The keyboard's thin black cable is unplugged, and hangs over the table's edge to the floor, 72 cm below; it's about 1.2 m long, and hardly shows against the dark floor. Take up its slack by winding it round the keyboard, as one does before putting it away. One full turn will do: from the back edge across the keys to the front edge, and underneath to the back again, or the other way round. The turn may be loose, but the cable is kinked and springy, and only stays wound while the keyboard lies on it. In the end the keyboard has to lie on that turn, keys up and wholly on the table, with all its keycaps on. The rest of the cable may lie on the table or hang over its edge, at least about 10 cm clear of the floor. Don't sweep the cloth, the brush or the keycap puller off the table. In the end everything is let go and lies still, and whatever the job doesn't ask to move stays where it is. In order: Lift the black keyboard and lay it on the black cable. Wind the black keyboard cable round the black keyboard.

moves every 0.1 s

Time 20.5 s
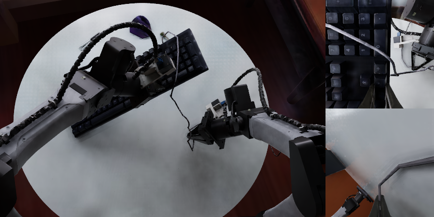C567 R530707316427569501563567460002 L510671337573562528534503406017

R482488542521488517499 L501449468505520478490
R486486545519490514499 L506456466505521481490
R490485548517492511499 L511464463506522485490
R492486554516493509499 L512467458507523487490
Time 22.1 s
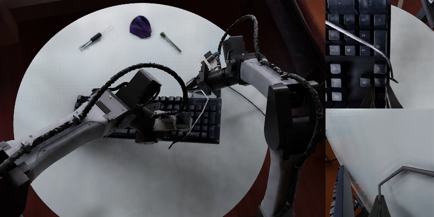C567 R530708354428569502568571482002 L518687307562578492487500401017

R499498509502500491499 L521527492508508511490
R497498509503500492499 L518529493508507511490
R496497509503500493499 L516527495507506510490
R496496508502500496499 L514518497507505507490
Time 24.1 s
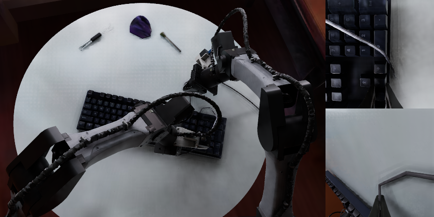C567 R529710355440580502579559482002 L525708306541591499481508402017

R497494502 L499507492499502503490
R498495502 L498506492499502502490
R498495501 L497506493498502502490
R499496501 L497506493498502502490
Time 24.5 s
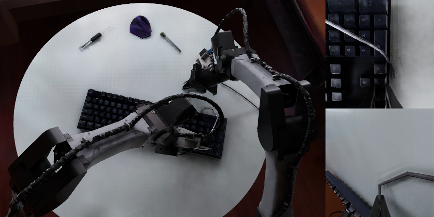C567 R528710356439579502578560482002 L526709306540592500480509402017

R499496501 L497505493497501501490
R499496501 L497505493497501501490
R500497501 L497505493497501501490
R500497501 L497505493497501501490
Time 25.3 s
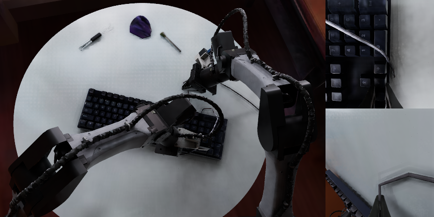C567 R528709356438579503577561483002 L526709306540592500479509403017

R501497500 L497504494497500501490
R501497500500500499525 L497504494497500501522
R501498500500500499525 L497504494497500502522
R502500499500500498518 L497503495497500502519
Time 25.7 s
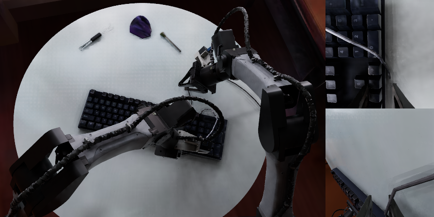C567 R527707357436577504575564483026 L526710304539592498477508403037

R505506498499500496500 L498501501
R505509497498499496500 L498501501498497500500
R505509497498500496500 L498501501498497500500
R511492497498500496514 L496481502498497500500
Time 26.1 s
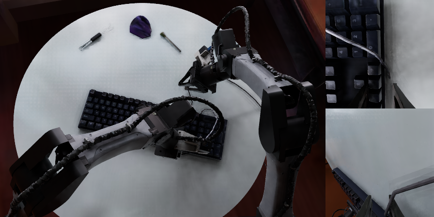C567 R527706356436577504575563483029 L526710304539592498476508403038

R517474498498500496514 L494461502498497500500
R525456496499499497521 L490441504498497500516
R532443495500499498514 L486423509500496498515
R527456494501499499519 L490428513503495496520
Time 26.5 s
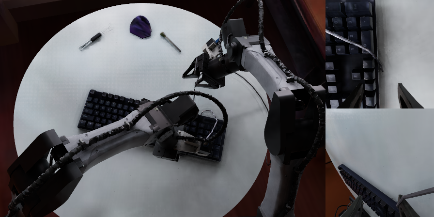C567 R533694357438578504577562483056 L523702301534593491473501404055

R530462490500499499512 L485425518504494495512
R532467484498498499507 L479427521504494495507
R525477486497498499500 L480441522504494496500
R517483491 L484452521505493495500
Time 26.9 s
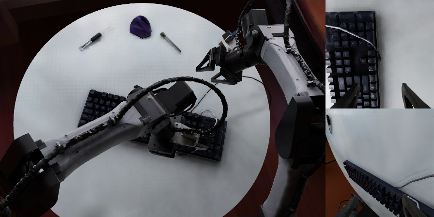C567 R542685356439579505577561482065 L520690301535593491472500404064

R506491492 L491463517505494495500
R501498493 L495469516505494495500
R500499495 L497469518506494494500
R500499497 L498469519507493494500
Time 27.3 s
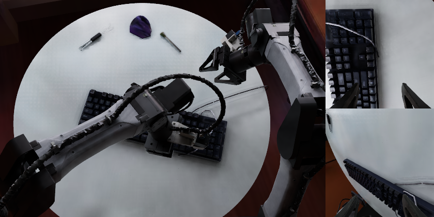C567 R543684354439579503577561482065 L518688301534593490473500404064

R500499498 L499471518507494494500
R500498499 L500477515505495495500
L500490510503496498500
L499501505501497501500
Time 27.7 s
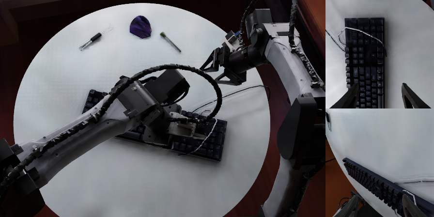C567 R543684354439579502578561482065 L518680305540591496477506403064

L499506502
L499506501
L500506500
L500505499
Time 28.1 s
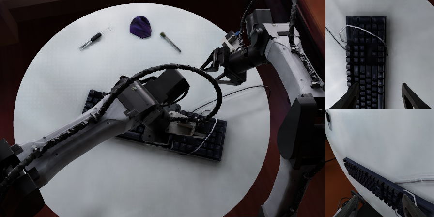C567 R543684354439579503577561482065 L518680306539592498478507403064

L501505499
L501505499
L501505499
L501505499
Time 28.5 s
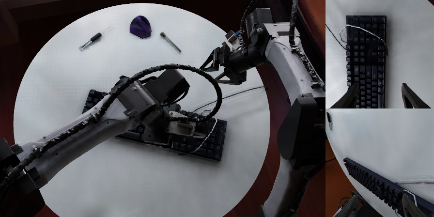C567 R543683354439579503577561483065 L518680306539592498478507403064

L501505499
L500505499
L500504499
L499504499
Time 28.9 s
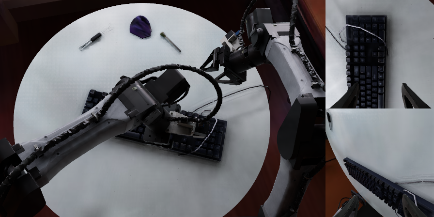C567 R543683354439579503577561483065 L518681306539592498478507403064

L499502499
hold
hold
hold
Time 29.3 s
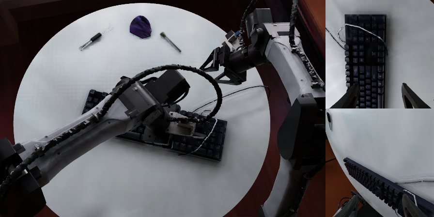C567 R543683354439579503577561483065 L518681306539592497478506403064

hold
hold
hold
hold
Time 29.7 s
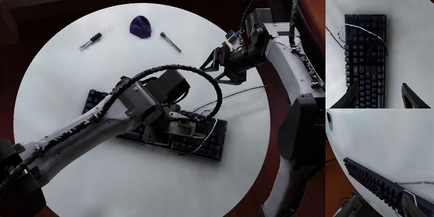C567 R543683354439579503577561483065 L518681306539592497478506403064

hold
hold
hold
hold
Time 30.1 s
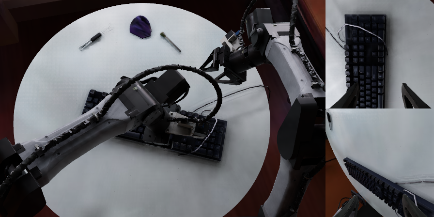C567 R543683354439579503577561483065 L518681306539592497478506403064

hold
hold
hold
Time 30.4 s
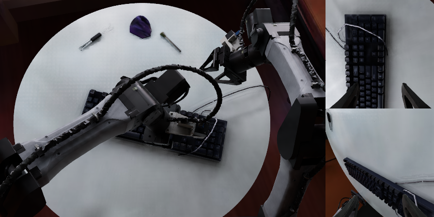C567 R543683354439579503577561483065 L518681306539592497478506403064

hold
hold
hold
hold
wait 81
done
